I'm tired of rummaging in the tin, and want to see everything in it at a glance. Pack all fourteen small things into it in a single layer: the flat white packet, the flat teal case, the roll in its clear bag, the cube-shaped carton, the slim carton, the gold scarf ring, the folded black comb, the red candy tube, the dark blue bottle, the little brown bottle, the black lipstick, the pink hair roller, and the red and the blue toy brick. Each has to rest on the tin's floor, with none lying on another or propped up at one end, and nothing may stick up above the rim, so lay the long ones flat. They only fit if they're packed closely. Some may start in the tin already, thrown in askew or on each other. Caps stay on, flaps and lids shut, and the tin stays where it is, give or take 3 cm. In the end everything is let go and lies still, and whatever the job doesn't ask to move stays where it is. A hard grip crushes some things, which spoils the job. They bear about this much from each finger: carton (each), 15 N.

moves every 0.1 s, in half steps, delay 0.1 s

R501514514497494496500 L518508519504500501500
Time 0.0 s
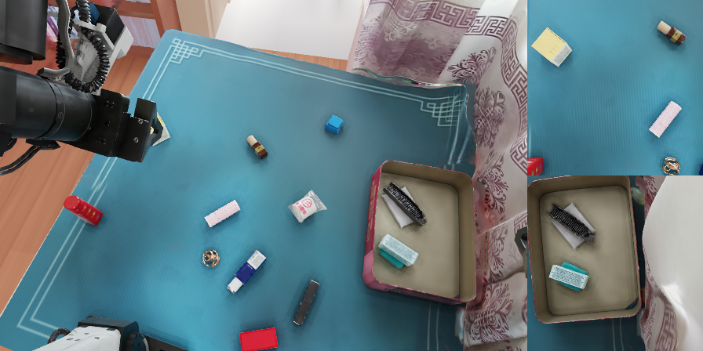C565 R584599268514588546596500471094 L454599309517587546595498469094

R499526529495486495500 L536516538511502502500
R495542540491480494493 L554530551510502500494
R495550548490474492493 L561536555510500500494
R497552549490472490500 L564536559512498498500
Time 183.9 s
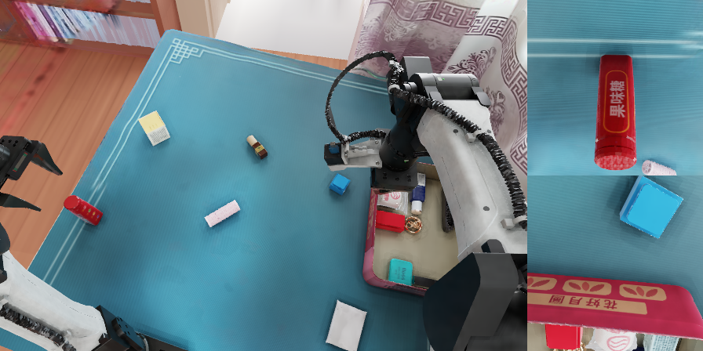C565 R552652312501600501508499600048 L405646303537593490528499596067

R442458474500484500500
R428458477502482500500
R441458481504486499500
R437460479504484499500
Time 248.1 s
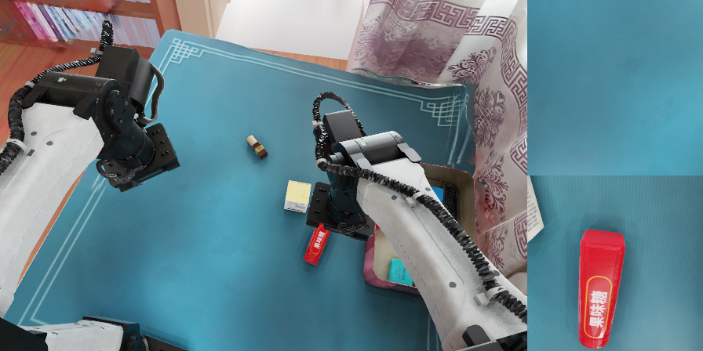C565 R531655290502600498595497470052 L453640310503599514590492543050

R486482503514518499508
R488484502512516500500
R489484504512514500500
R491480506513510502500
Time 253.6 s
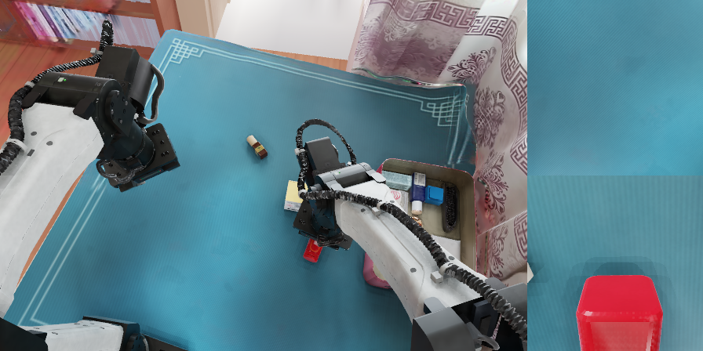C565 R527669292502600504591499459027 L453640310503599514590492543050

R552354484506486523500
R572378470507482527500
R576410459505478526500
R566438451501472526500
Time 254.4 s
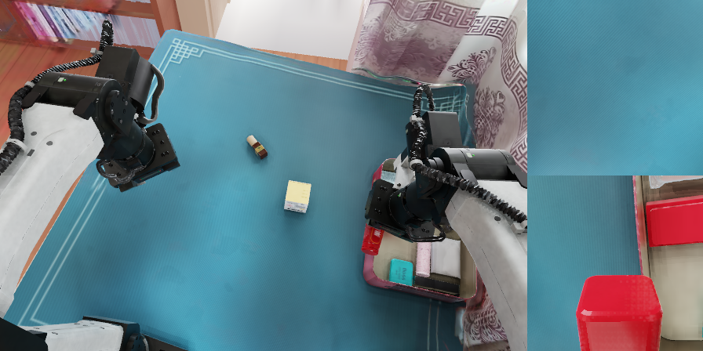C565 R549650290486599508594515468027 L453640310503599514590492543050

R530482476509480515500
R519480482511482514500
R505484485508484511500
R497490482508488509500
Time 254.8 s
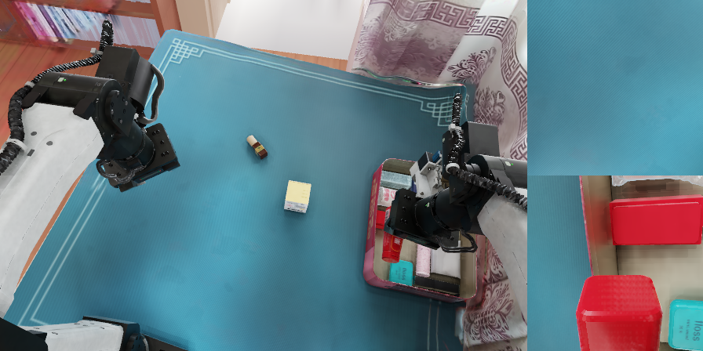C565 R557651288482598508595520474027 L453640310503599514590492543050

R493494485505490507500
R493494487505494507500
R497490494509496506500
R497494494507496507500
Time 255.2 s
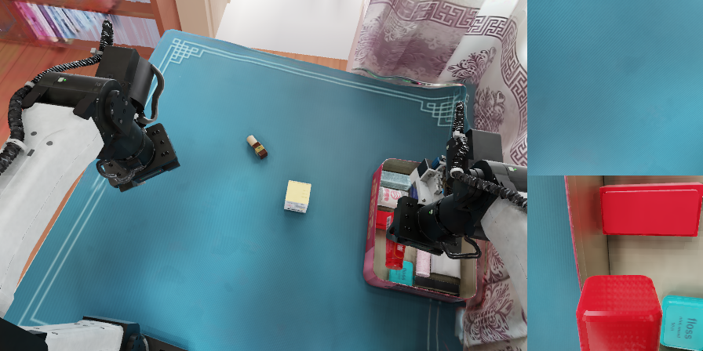C565 R558653285480598505595520477027 L453640310503599514590492543050

R497494496507496507500
R494488499509496506500
R492486500509498506500
R490486500509498506500
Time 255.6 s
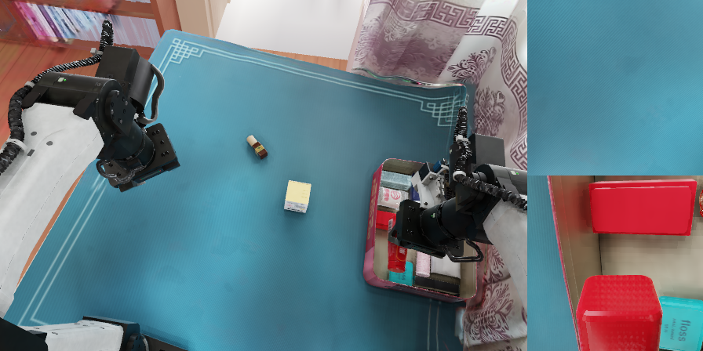C565 R559655285480598505595520478027 L453640310503599514590492543050

R490482500509498506500
R490480502509498506500
R490480502509498506500
R492482501507498505500
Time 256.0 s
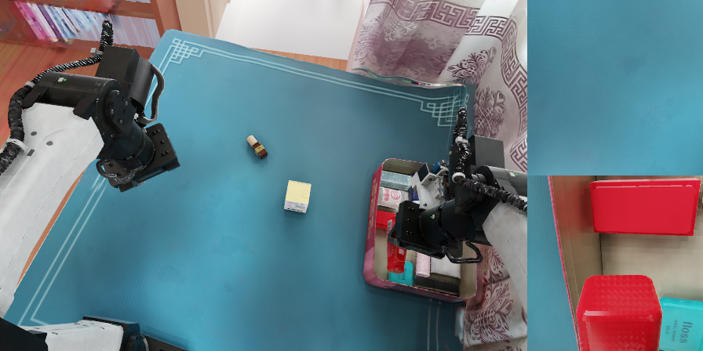C565 R559655284479598506595521478027 L453640310503599514590492543050

R494486501505500503500
R496494501
hold
hold
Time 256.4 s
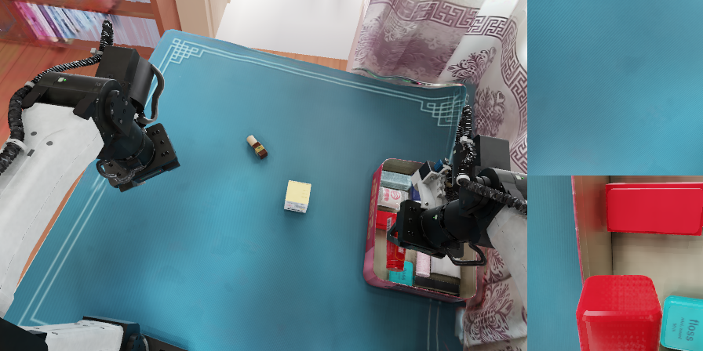C565 R558653285478597508595524479027 L453640310503599514590492543050

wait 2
R503514506503500495500
R504530511505500493500
R504546511505500493500
R504552511505500493500
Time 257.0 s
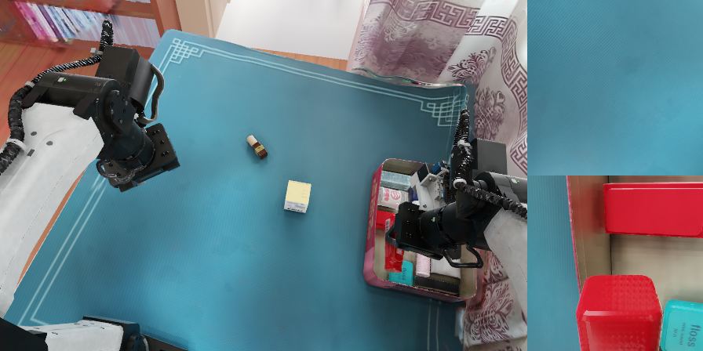C565 R558655285478597509595524479027 L453640310503599514590492543050

R505554503501502494500
R503552495497502494500
R504538499495502495500
R505526503497502494500
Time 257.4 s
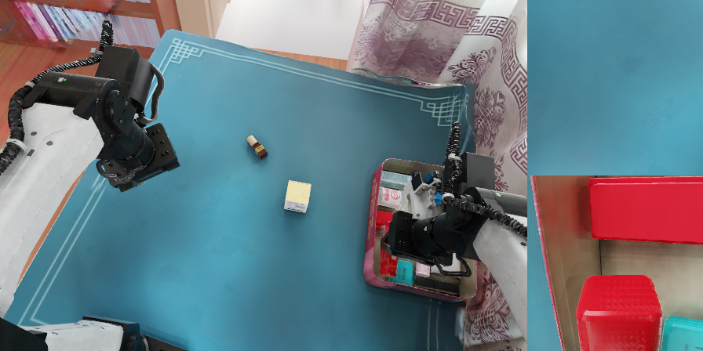C565 R557662283478597510595524480027 L453640310503599514590492543050

R505520505
R505520503495502495500
R504520499493502495500
R504518499493502495500
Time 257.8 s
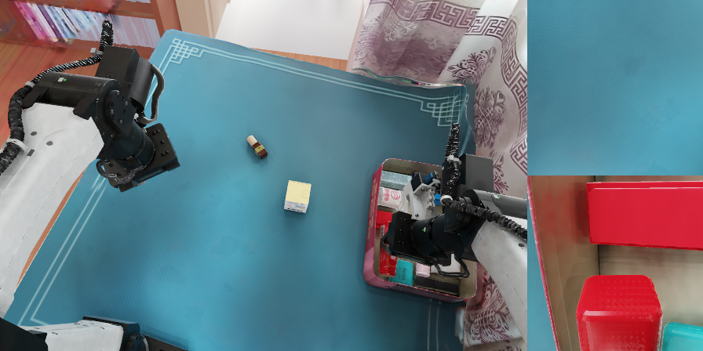C565 R558662284478597511595524480027 L453640310503599514590492543050

R504518499493500497500
R503522504497500496500
R504526509
R502526510
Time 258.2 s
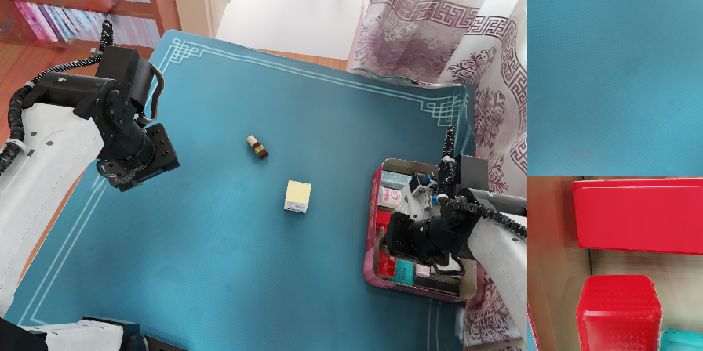C565 R558665284479597509595523479027 L453640310503599514590492543050

R501528504
R500526500
R500522498
R499520496
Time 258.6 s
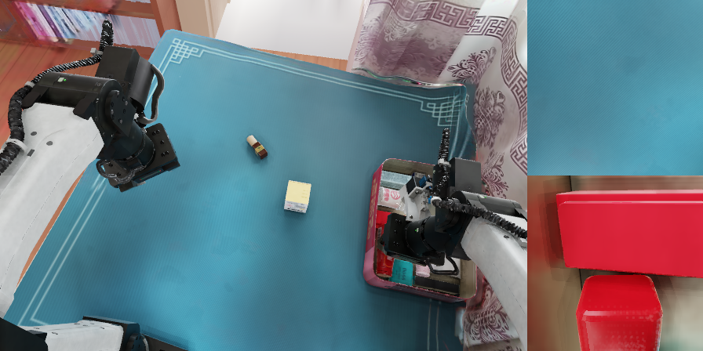C565 R558668285479597509595522479027 L453640310503599514590492543050

R499520494
R497518494
R499512496
R500506498
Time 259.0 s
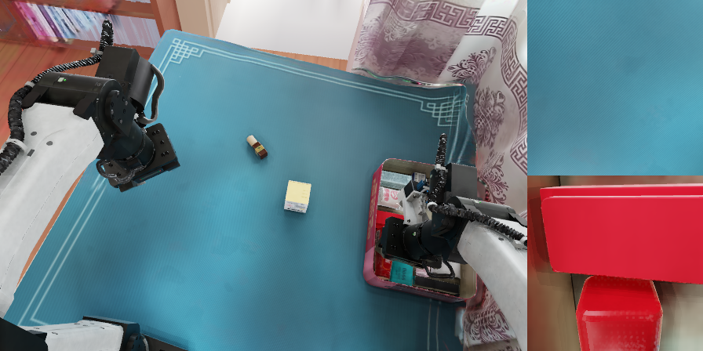C565 R558671284480597509595522479027 L453640310503599514590492543050

R500504498
R500504498
R499504496
R499504496
R499504496
hold
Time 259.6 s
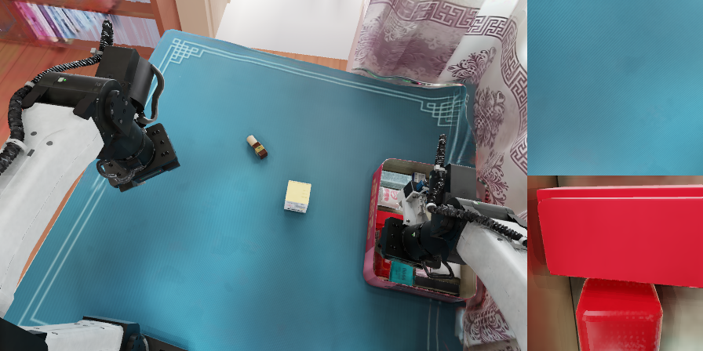C565 R558671284480597509595522479027 L453640310503599514590492543050

hold
hold
hold
R498500500498500500514
R500500500498500500505
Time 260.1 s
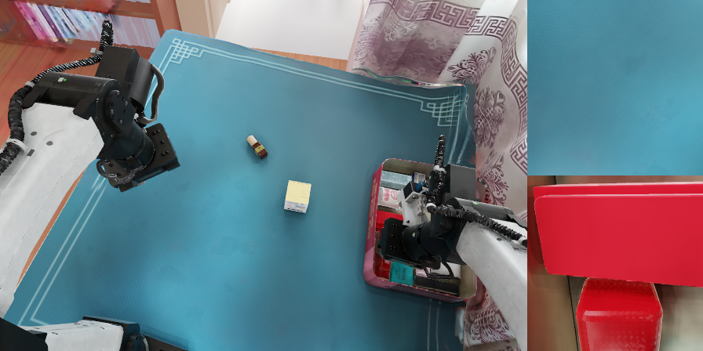C565 R558672284480597509595522479029 L453640310503599514590492543050

hold
hold
R501496504
R501496504
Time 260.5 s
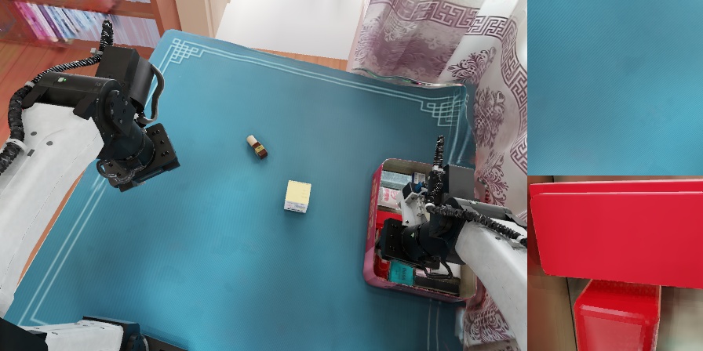C565 R558672284479597509595522479032 L453640310503599514590492543050

R501496504
R501474504
R501454506
R501422504
R499398496
R483378509506492499500
R466366525513486495500
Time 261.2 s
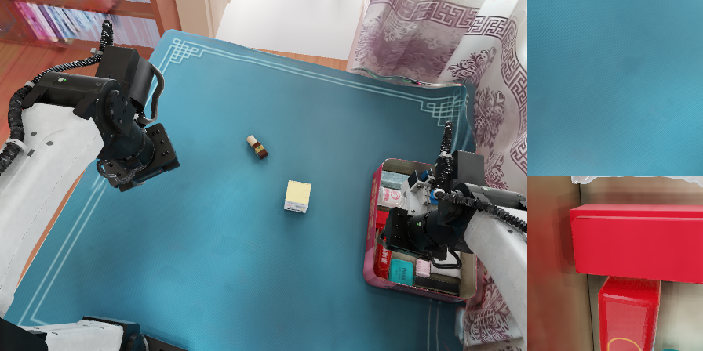C565 R558664287480597510595522479032 L453640310503599514590492543050

R444396535515478495500
R431430532511474494500
R430460526507474493500
R435474533509474492507
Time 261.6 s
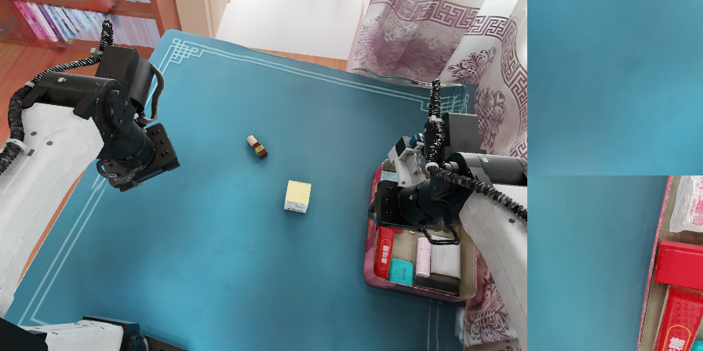C565 R549649295481597517598521494032 L453640310503599514590492543050

R439488544511476492507
R443496552511476492500
R461494542509482492500
R460492548513480491500
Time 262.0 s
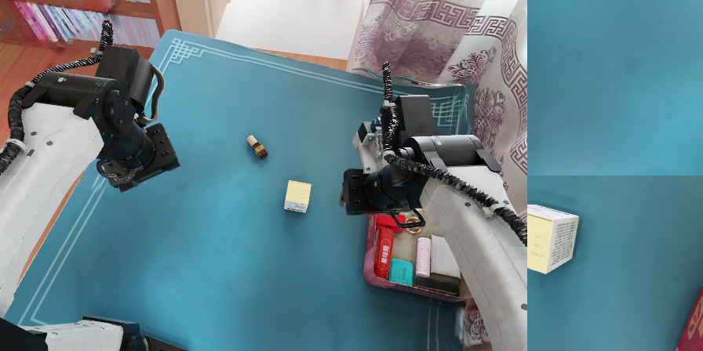C565 R538648301482597517598517507039 L453640310503599514590492543050

R456490555517476491500
R441492564520472490500
R455492551517478493500
R456492555517478493507
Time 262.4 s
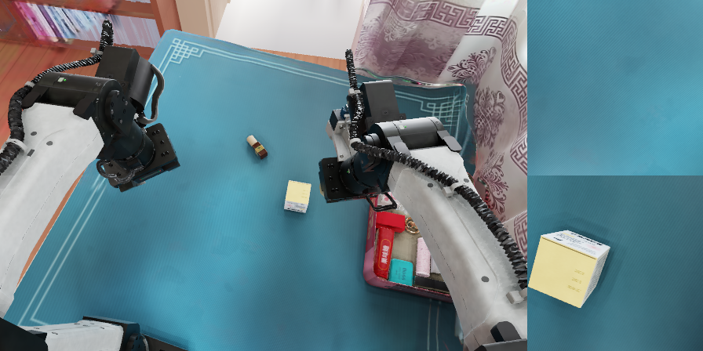C565 R529649307483597519597513519039 L453640310503599514590492543050

R453490564519476490507
R440492572522472490500
R430498570520468488500
R430498568520468488500
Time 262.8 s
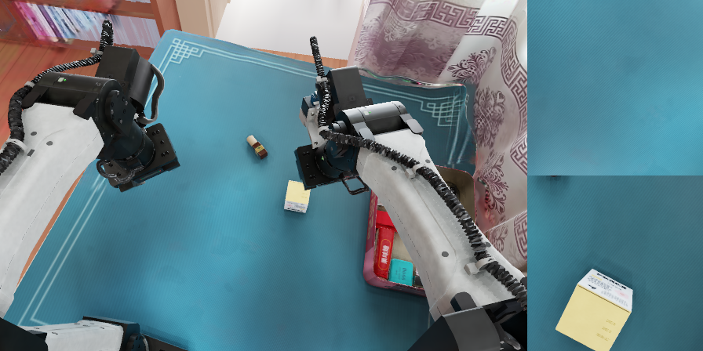C565 R521649315485596523595508531045 L453640310503599514590492543050

R435496574522470488500
R461496550517478491500
R466498545515480491500
R470500544515482491500
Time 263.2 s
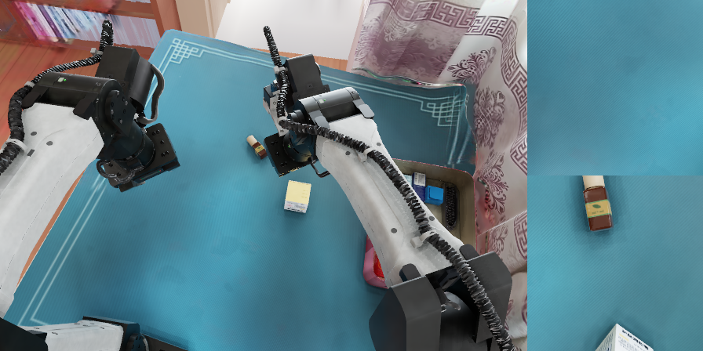C565 R510651324485595527590501544045 L453640310503599514590492543050

R464500548515482491500
R466502537511482492500
R471502530509484494500
R485498519507490495500
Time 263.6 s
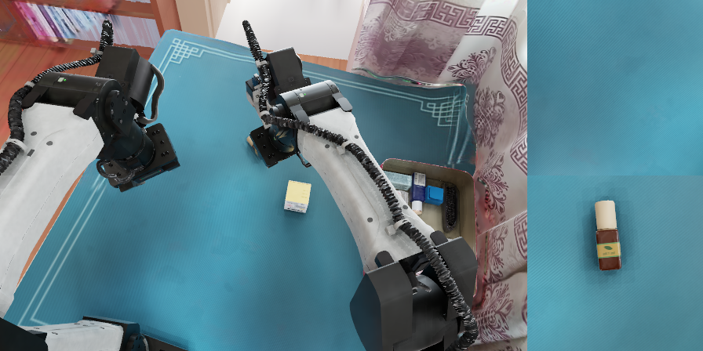C565 R504651330485594532586496551045 L453640310503599514590492543050

R492502514505492495507
R492504514503492495506
R488508514504492497500
R488510512504492497500
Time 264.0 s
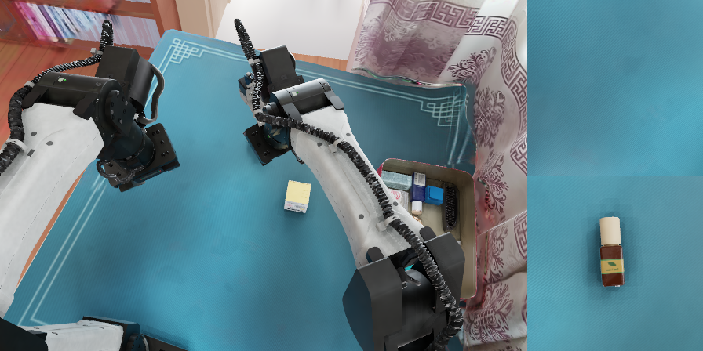C565 R503652332485593533584494554051 L453640310503599514590492543050

R488510510504492497500
R487510515506492497500
R489506516506494497500
R491500516506494499500
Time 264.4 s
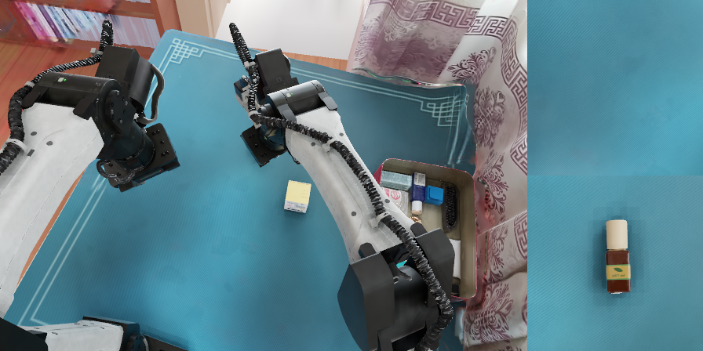C565 R501655332486594532583494556051 L453640310503599514590492543050

R495494515506496499500
R496492513506496499500
R496494511506496499500
R498496509
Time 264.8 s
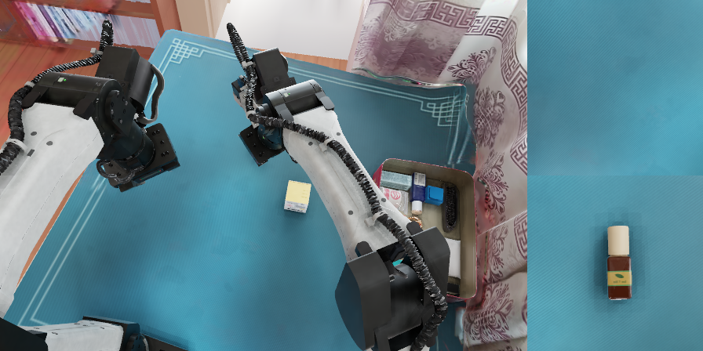C565 R501654333486594532582493556051 L453640310503599514590492543050

R498498509
R498498509
R497498507
R499498504
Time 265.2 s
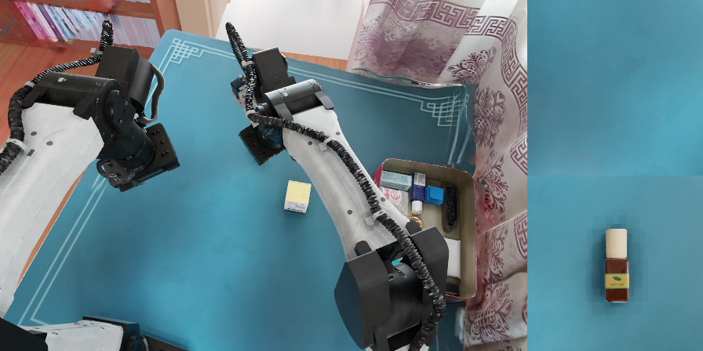C565 R501655333486593533581492558051 L453640310503599514590492543050

R499498504
R499498504
R499498504
hold
hold
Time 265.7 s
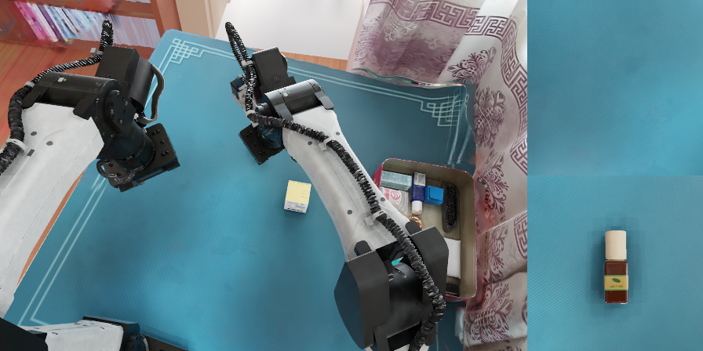C565 R500654334486593534581492558051 L453640310503599514590492543050

hold
hold
hold
R494514509
R490530520502502502500
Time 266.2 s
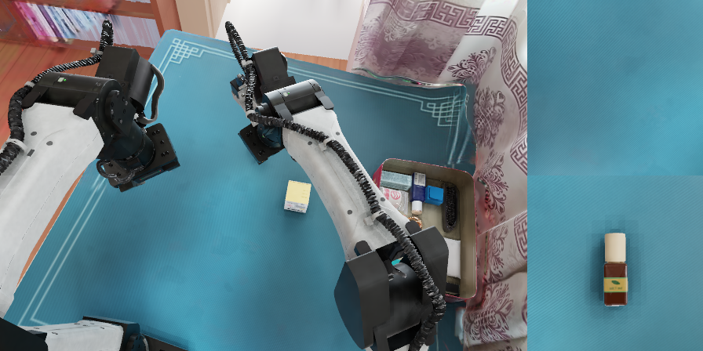C565 R500654334486593534581491558051 L453640310503599514590492543050

R484550532
R482560534
R483548530
R486538523
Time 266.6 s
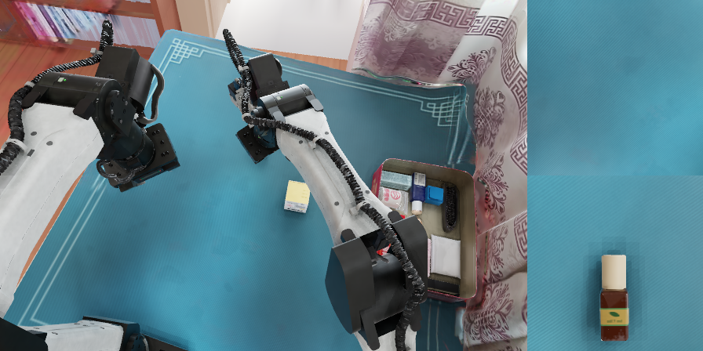C565 R498663338486593534581491558051 L453640310503599514590492543050

R489528518
R491522518505502503500
R493522516
R496518509
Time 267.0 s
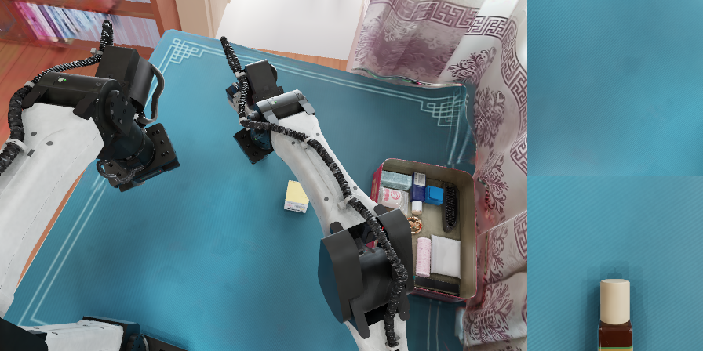C565 R497668341485593535581491558051 L453640310503599514590492543050

R498522502
R501526496
R502532491494502499500
R505536485491502498500
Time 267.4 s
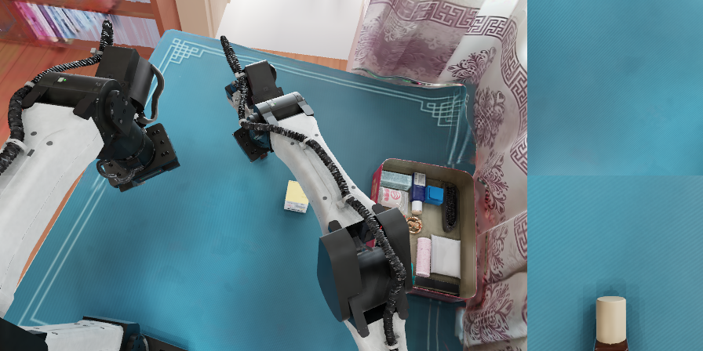C565 R496669343484591537581490558051 L453640310503599514590492543050

R505534485492502500500
R506532487492502500500
R506530487492502500500
R504522487494502499500
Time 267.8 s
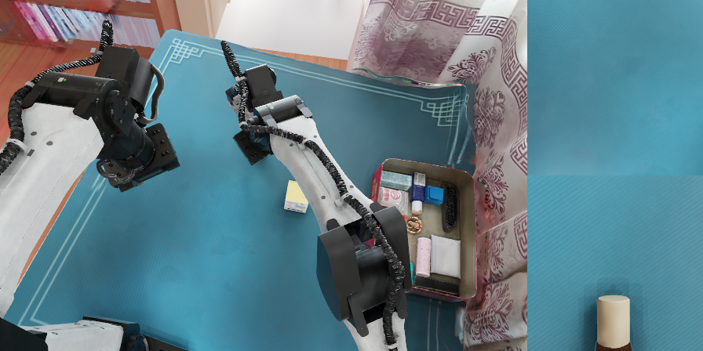C565 R496671342485592536581491558051 L453640310503599514590492543050

R504522489494502499500
R504522487494502499500
R504518489494502499500
R502514491
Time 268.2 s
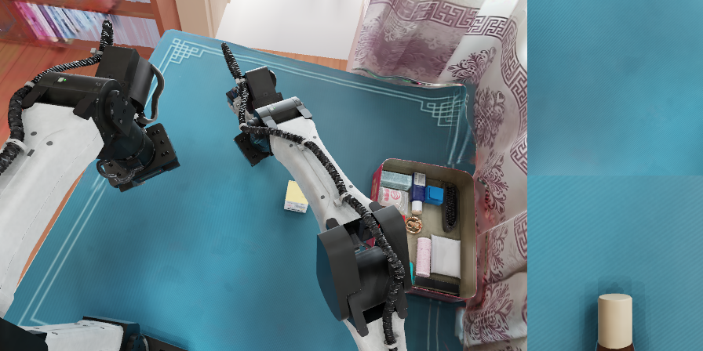C565 R496672342485592535581491558051 L453640310503599514590492543050

R501506496
R501504496
R501504496
R501504496
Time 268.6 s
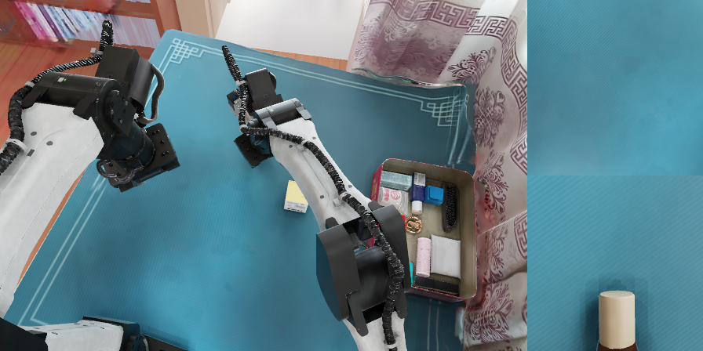C565 R497673341485593535581491557051 L453640310503599514590492543050

hold
hold
hold
R500500498500500500462
R500500498500500500462
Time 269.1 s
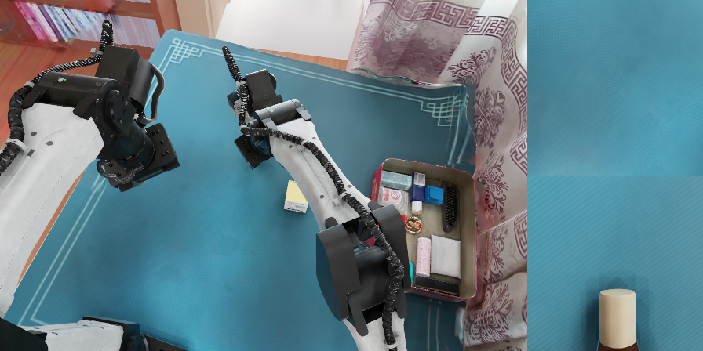C565 R497674341486593534582492557042 L453640310503599514590492543050

R500498500500500500480
R498496500500500500494
R498496500500500500494
R498496500500500500494
R499474504502500502504
R497454505
R500424502505500503500
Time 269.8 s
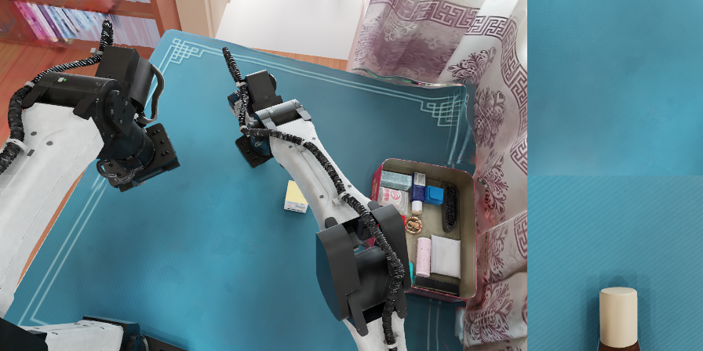C565 R497674341486593534582492557019 L453640310503599514590492543050

R504398501509500504500
R530384486505508503500
R557356477503514504500
R548356485507512505500
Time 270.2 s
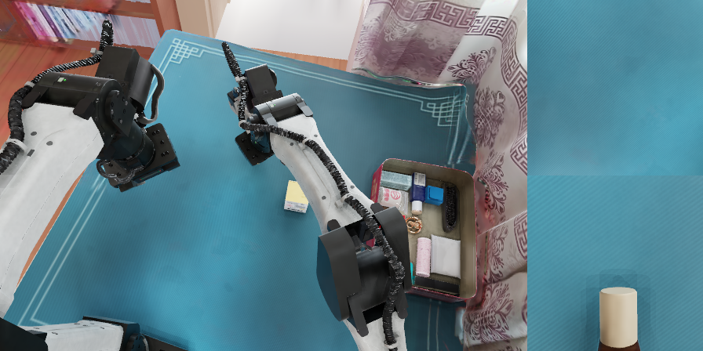C565 R498670339487594532582493557019 L453640310503599514590492543050

R564364484509516504500
R575388478507520505500
R587412465503524504500
R594428462503526504500
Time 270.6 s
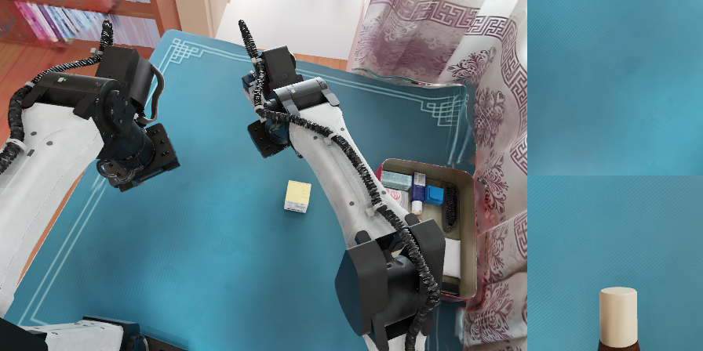C565 R506657336488594533586493550019 L453640310503599514590492543050

R597434463505526503500
R592434472511526504500
R590434479515524505500
R586436484517524505500
